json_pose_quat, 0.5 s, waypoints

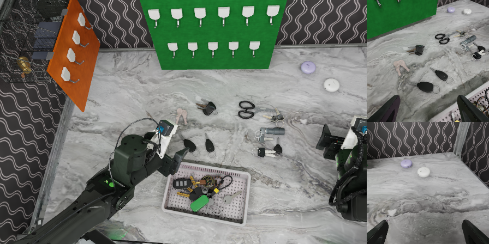R 364 -343 88, 93 -16 -33, -18 -98 -4, 90. L 296 126 142, 69 -49 -53, -57 -82 1, 72. Camera -3 -1 868, 44 13 -89, 7 -99 -11
{"right": {"position": [0.364, -0.343, 0.088], "rotation": [0.038, 0.812, -0.087, 0.577], "gripper": 0.090}, "left": {"position": [0.296, 0.126, 0.142], "rotation": [0.148, 0.834, -0.261, 0.462], "gripper": 0.072}}

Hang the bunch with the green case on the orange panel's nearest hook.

{"left": {"position": [0.201, 0.008, 0.107], "rotation": [0.140, 0.864, -0.401, 0.272], "gripper": 0.021}}
